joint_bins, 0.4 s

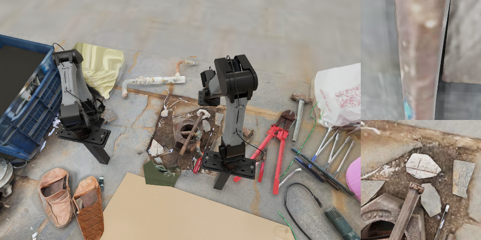R joints 25 111 41 5 6 14, 333 -178 251, 43 8 -90, 17 -99 0, 39. L joints 27 166 42 40 -12 31, 172 437 23, -1 23 -97, -6 -97 -23, 18. Camera -349 -194 1192, 50 11 -86, 22 -98 0

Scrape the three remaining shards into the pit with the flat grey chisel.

128 128 128 128 128 128 110 73 128 126 114 136 55 0
